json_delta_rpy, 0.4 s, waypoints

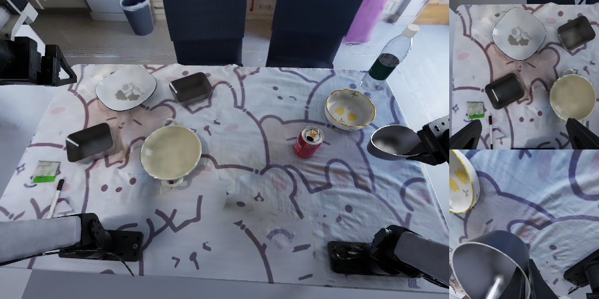R 207 -385 161, 21 17 -96, -86 -44 -26, 4. L 273 369 308, 46 -2 -89, -1 -100 2, 92. Camera -32 5 617, 46 5 -89, 5 -100 -3

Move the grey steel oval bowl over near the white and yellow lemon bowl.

{"right": {"position": {"x": 60.0, "y": -97.1, "z": -72.0}, "rotation": {"roll": -0.9, "pitch": -3.5, "yaw": -4.3}, "grip": 0.00}}
